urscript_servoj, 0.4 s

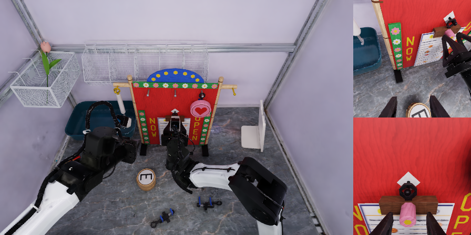R joints 51 115 65 52 52 -2, 433 -3 229, 100 -5 3, -5 -100 -1, 39. L joints -27 63 56 -25 -4 -8, 325 151 265, 78 -33 -53, -34 -94 8, 41. Camera -57 18 817, 66 -4 -75, -3 -100 2
servoj([0.8837, 2.0014, 1.1375, 0.9141, 0.9082, -0.0361]) # right
rq_move(144) # right
servoj([-0.4736, 1.1032, 0.9823, -0.4312, -0.0699, -0.1456]) # left
rq_move(137) # left

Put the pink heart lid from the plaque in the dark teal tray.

servoj([0.9123, 1.6661, 0.8120, 0.6675, 0.8656, -0.1021]) # right
rq_move(142) # right
servoj([-0.7504, 1.2137, 0.7295, 0.4651, -0.3678, 0.3048]) # left
rq_move(88) # left
